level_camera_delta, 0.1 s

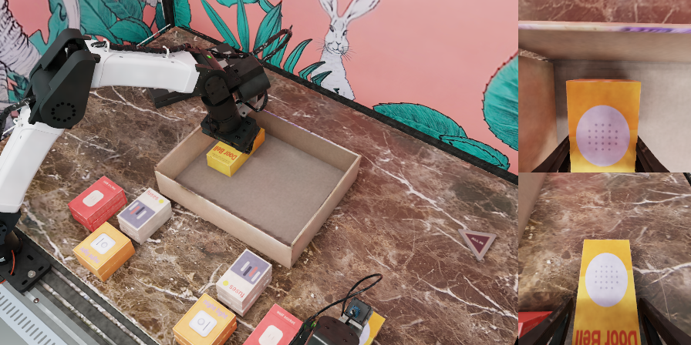R 130 780 290, 44 68 58, 80 0 -60, 77. L -53 781 745, 16 96 25, 83 1 -56, 61. Camera 813, 0 76 65, 100 0 0

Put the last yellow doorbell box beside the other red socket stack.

R500460500500501500499 L501491499499500500494
